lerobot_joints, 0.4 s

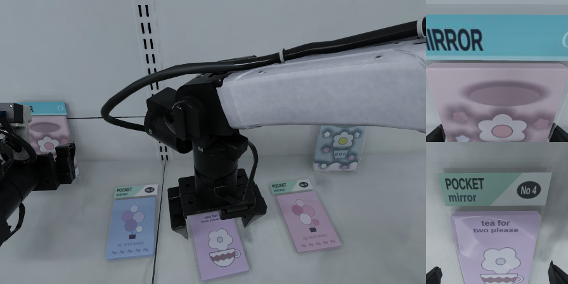R joints 50 129 103 -66 0 40, 276 21 37, -1 -1 -100, 17 -98 1, 91. L joints 4 107 25 65 4 1, 422 327 75, 96 0 -29, 0 -100 0, 87. Camera 0 36 470, 74 -3 -67, -4 -100 0
{"right_j1.pos": 49.9, "right_j2.pos": 129.1, "right_j3.pos": 103.4, "right_j4.pos": -65.5, "right_j5.pos": 0.5, "right_j6.pos": 40.3, "right_grip.pos": 99, "left_j1.pos": 3.7, "left_j2.pos": 107.4, "left_j3.pos": 24.7, "left_j4.pos": 65.4, "left_j5.pos": 3.7, "left_j6.pos": 1.2, "left_grip.pos": 95}

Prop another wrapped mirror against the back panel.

{"right_j1.pos": 50.1, "right_j2.pos": 128.7, "right_j3.pos": 100.0, "right_j4.pos": -62.5, "right_j5.pos": 0.5, "right_j6.pos": 40.4, "right_grip.pos": 100, "left_j1.pos": 3.7, "left_j2.pos": 107.4, "left_j3.pos": 24.7, "left_j4.pos": 65.4, "left_j5.pos": 3.7, "left_j6.pos": 1.2, "left_grip.pos": 81}
